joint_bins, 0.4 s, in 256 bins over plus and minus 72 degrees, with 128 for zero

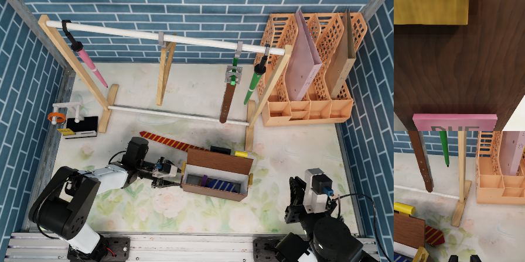R joints 42 26 54 -57 30 16, 174 -260 311, 90 13 -41, 14 -99 -1, 10. L joints -22 106 37 14 69 52, 230 42 61, -16 -94 -30, -99 16 1, 43. Camera 53 -17 922, 38 0 -92, 1 -100 0

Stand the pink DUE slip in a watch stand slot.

128 128 128 128 128 128 25 129 119 132 110 128 130 111
